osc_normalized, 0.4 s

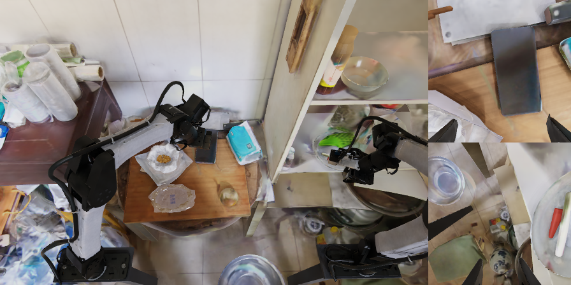R 271 -424 50, 13 21 -97, 93 -37 5, 34. L 393 107 98, 34 -12 -93, -21 -98 5, 91. Camera -103 29 842, 55 1 -84, -1 -100 -2

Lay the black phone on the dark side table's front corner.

[0.192, -0.197, -0.073, -0.025, 0.019, 0.018, 0.26, 0.023, -0.135, -0.046, 0.005, -0.093, 0.077, -1.00]
